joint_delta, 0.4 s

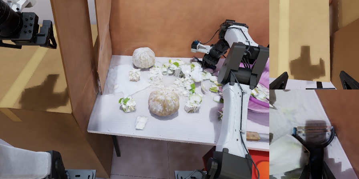R joints -17 159 150 -65 -11 -75, 569 -367 17, 31 11 -94, 83 -52 21, 24. L joints 12 77 99 -83 6 11, 279 272 323, 48 0 -88, 0 -100 -1, 95. Camera -83 -1 568, 64 1 -76, 1 -100 0

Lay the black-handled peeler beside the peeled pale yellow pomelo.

R498536600435499497489
